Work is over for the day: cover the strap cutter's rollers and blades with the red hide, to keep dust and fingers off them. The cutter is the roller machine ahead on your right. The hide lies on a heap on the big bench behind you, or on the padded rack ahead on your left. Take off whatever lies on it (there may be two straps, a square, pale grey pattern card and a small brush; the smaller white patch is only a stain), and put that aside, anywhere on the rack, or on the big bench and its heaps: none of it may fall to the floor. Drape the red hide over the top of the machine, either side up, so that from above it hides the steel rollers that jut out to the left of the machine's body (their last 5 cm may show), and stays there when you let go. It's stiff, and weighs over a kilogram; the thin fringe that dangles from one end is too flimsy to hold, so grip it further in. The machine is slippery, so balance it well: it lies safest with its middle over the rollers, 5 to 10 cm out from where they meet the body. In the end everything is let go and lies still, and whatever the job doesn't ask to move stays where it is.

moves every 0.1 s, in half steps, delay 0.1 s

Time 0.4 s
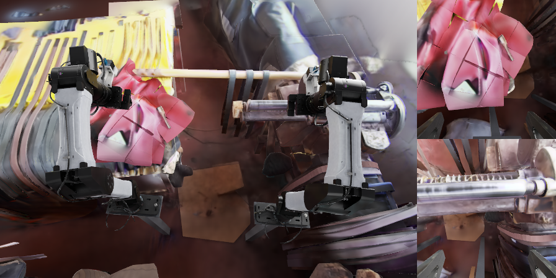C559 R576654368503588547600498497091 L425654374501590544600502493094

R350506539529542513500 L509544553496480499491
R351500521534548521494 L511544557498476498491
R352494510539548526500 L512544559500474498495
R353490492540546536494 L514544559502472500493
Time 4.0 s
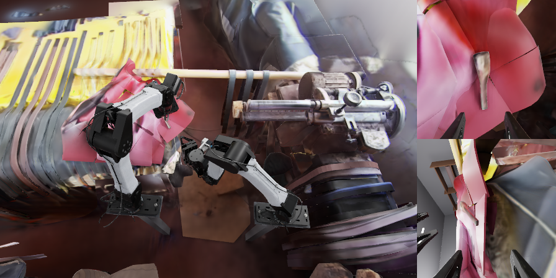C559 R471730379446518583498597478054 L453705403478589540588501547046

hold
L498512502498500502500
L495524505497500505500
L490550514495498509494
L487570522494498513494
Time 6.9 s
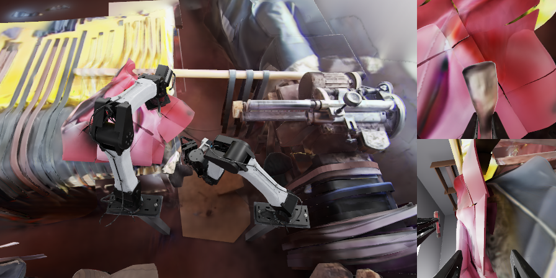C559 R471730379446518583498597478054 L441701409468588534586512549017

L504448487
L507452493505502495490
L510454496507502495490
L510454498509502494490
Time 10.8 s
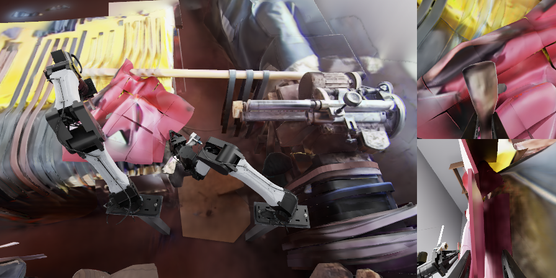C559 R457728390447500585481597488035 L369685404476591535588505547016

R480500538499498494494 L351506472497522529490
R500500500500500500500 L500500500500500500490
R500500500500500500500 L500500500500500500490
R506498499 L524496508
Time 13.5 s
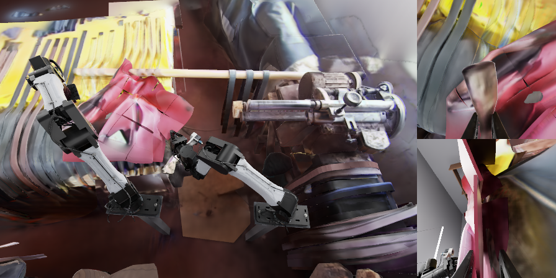C559 R457730390447501585482597487029 L357686401471590534589512544016

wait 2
R500498502 L484506501498502502490
R501498504 L465512500497506505490
R501496508 L426522496493512509490
R502494512 L394534495490516516490
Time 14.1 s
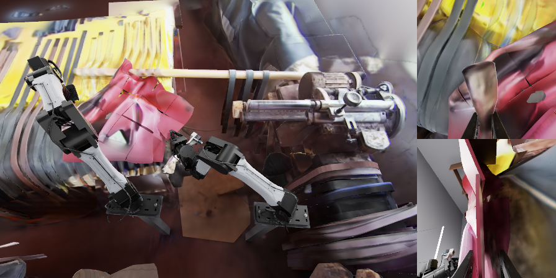C559 R457729390447501585482597487029 L353686400470589533589514543016

R501494518500500500495 L373548493487522518490
R502496524500500500495 L372556487483526519490
R501498530 L378556486483528519490
R502500534 L384552483485528519490
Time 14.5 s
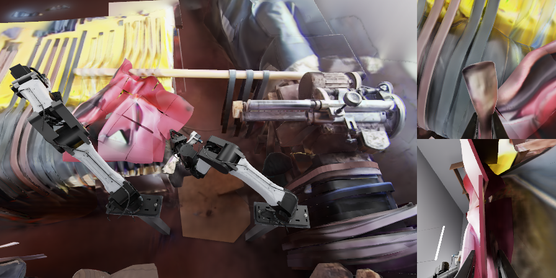C559 R457729392447501585481597488025 L333694395466589529591523535016

R500502535 L411556490488524514490
R500502535 L433562499489520510490
R500504536 L457566511493514505490
R500504538 L467568520496512501490
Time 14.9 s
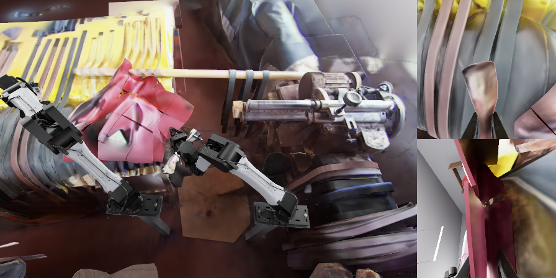C559 R457728395446502584483598487025 L322702392464589527592529527016

R502504536 L473562519498508500490
R501508532 L472554517
R503510528 L478542512
R502508526 L482532513
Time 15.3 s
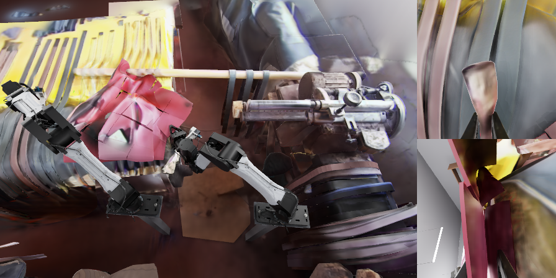C559 R456728397446502584483598487025 L319710393465590526593529524016

R504508524 L488524512
R504508522 L491524510
R506508521 L493526509
R506506521 L495528507
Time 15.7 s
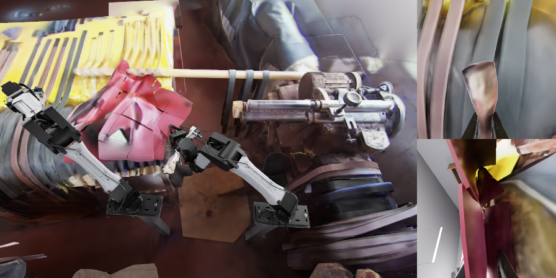C559 R456728398446502584483598486025 L318709393464589527592530524016

R505506519 L495528507
R505506519 L497522505
R505506519 L497512505
R505506519 L497512505
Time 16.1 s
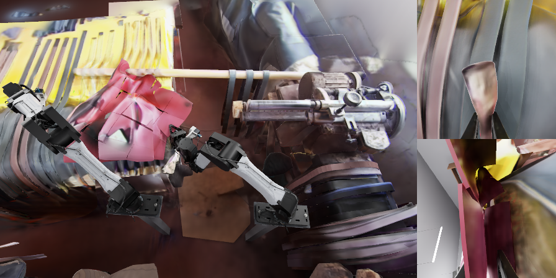C559 R456728398446502584483598487025 L318711394464590527593530523016

R507506517 L499510504
R506506513 L498510502
R506506513 L500508502
R506504513 L500508502
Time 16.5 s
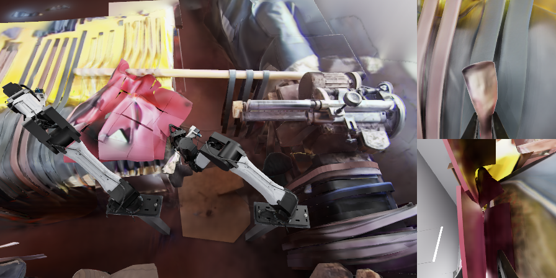C559 R456728399446502584482598487025 L317711394465590527593530523016

R506506509 L500508502
R506504509 L500508502
R508502509 L500506502
R507502507 L500504502
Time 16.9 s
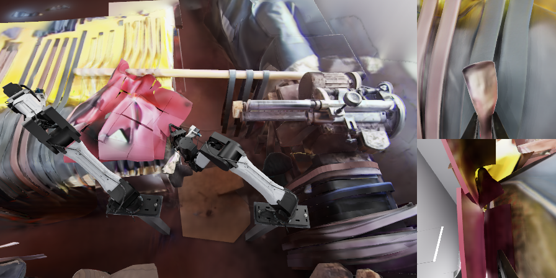C559 R456728399446501584482597487025 L317712394465590527593530523016

R507506503 L500504502
R504508497
R503508495
R501508496
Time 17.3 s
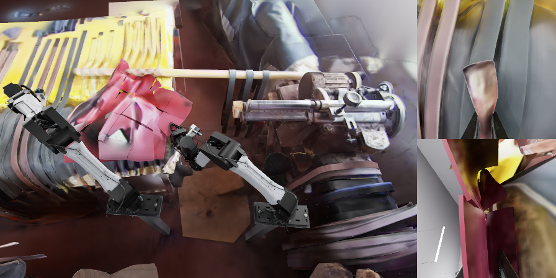C559 R456728400446500584481597488025 L317712394465590527593530523016

R501508496
R501508496
R501508496
R501508496
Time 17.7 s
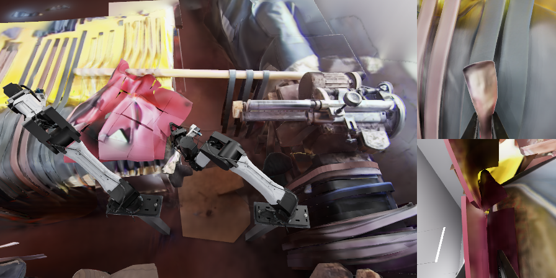C559 R456728401447500585481597488025 L317712394465590527593530523016

R499508496
R499508496
R499508496
R499508496
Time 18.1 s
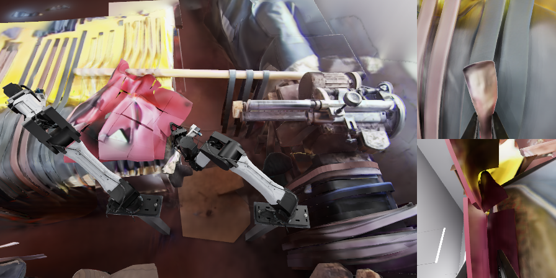C559 R457728401447500585480597488025 L317712394465590527593530523016

R499508496
R499506496
R497504496
R497502496 L502500500500500498514
R497498496
R497498496497498496488 L502498502500500498512
R497498496497498496488 L512502500
R495496495500498498488 L512498498495500497510
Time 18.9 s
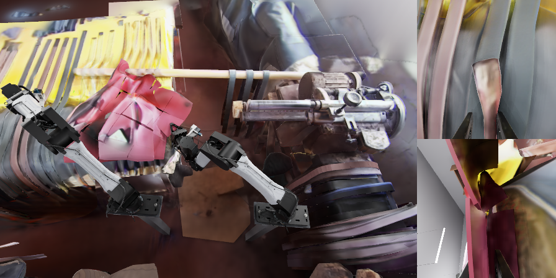C559 R457728400447500585481597488014 L316712394464589528592530524029

R495494495500498498493 L512498496496500499510
R495492495498498498489 L517478493496502499506
R495494497498498498492 L525458490496504499500
R495494495498498498493 L532422485496508503500
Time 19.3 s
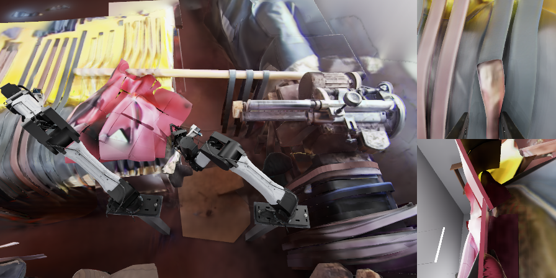C559 R457728400447500585481597488008 L315711394463588528592531524038

R495494495498498498493 L539386481497510505500
R495492495498498498493 L545360478497512507500
R495492495 L537336482502510514500
R495492495 L526334486505508517500
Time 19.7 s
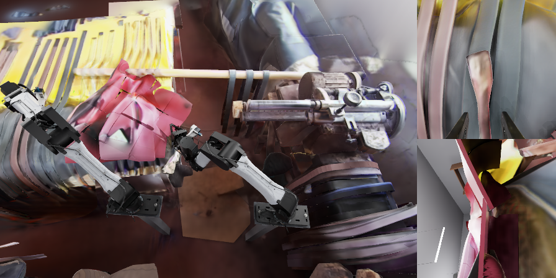C559 R457728400447500585481597488008 L320706392467590527594529519038

R495492495 L524346484505506517500
R495490495 L520376485504506513500
R495490495 L521400482502504512500
R495490495 L518416485502502510500
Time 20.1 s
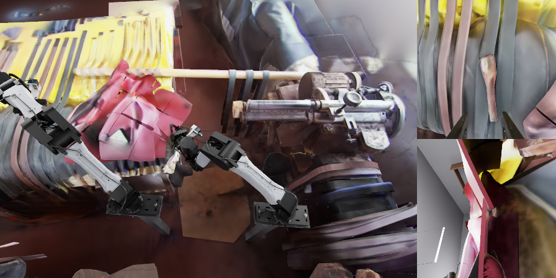C559 R457728400447500585481598488008 L321695392464589529593532516038

R495490497 L514420488504500512500
R495490497 L511418490504500512500
R495490497 L509418490506500513500
R495490497 L509418490506500513500
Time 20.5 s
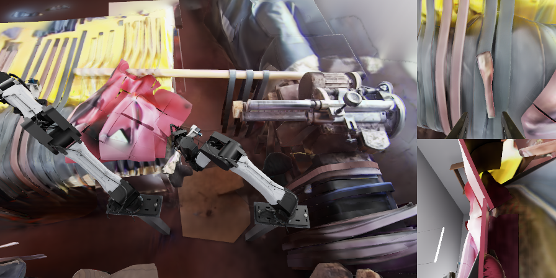C559 R457728400447500585482598488008 L322694391465590528594531516038

R495490497 L509420490506500513500
R493492497 L507428491504500512500
R494492499 L505446493504500510500
R494492499 L501472494
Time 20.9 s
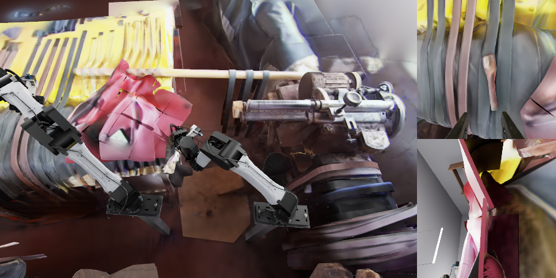C559 R457728400447502585483598487008 L323685391461587531592535516038

R494494499 L499494496
R496494499 L497506496
R496494499 L500510498
R496494499 L498508498
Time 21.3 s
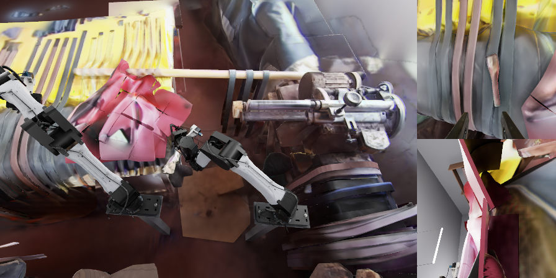C559 R457728400447502585483598487008 L323683390460586531592537516038

R496494499 L500508500
R496494499 L500508500
R496494499 L500508500
R496494499 L500508500
R496494499 L500508500
R496494499 L500506502
R496494499
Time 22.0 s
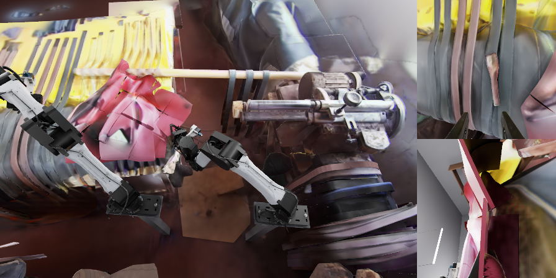C559 R457728400447502585482598487008 L323684390460587530592536516038

R496494501
R496494501
R496496499
R496494501
R496494501
R496484501502498498494
R494472503501498494494
R495444505500500488494
R497418509501500484494
